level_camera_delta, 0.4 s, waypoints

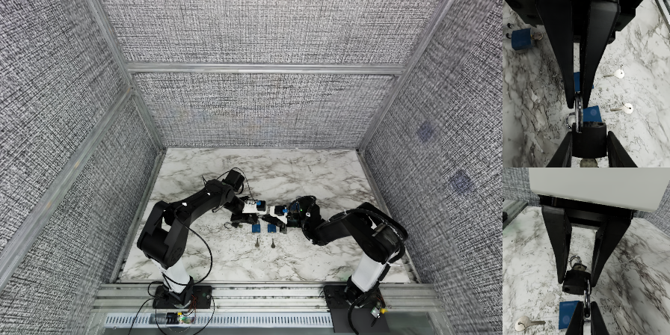R 61 791 385, -95 24 19, 15 -17 97, 5. L 12 792 383, 61 78 -11, -19 1 -98, 32. Camera 887, 0 77 64, 100 -1 0

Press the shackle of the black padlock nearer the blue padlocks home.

R498504498610473478495 L500500502497498501468
